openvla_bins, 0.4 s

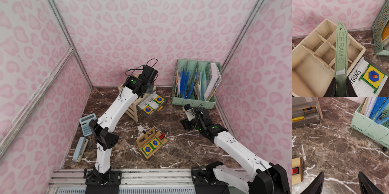R 259 146 830, -23 -6 97, 91 -36 20, 63. L -8 -62 779, 2 -10 100, 99 10 -1, 17. Camera 887, -1 -64 -77

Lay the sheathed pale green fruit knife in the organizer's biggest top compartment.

128 128 128 128 128 128 170 106 120 130 143 109 79 4
